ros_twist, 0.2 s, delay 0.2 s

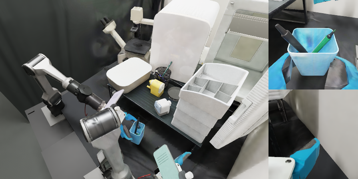R 207 -551 124, 83 -49 -27, -52 -86 -1, 107. L 174 -249 91, 24 -84 -49, -96 -28 0, 56. Camera -99 -497 789, 51 47 -72, 68 -73 0

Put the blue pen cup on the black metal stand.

right_twist: {linear: {x: 0.000, y: 0.000, z: 0.000}, angular: {x: 0.00, y: 0.00, z: 0.00}}
right_gripper: {position: 0.108}
left_twist: {linear: {x: 0.071, y: 0.078, z: 0.239}, angular: {x: 0.06, y: 0.00, z: 0.84}}
left_gripper: {position: 0.028}
